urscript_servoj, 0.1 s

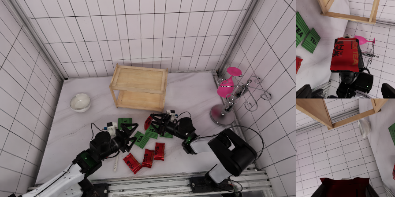R joints 32 92 23 68 -26 108, 298 -32 171, 53 85 -4, -29 14 -95, 47. L joints -45 50 25 8 9 -96, 215 54 207, 56 -77 -30, 30 -15 94, 92. Camera -99 10 948, 56 -3 -83, -7 -100 -1
servoj([0.5616, 1.6105, 0.3958, 1.1864, -0.4466, 1.8899]) # right
rq_move(124) # right
servoj([-0.7856, 0.8725, 0.4410, 0.1340, 0.1518, -1.6786]) # left
rq_move(0) # left

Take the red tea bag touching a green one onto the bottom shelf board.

rq_move(155) # right
servoj([-0.7737, 1.0244, 0.4166, 0.4049, 0.1983, -1.6518]) # left
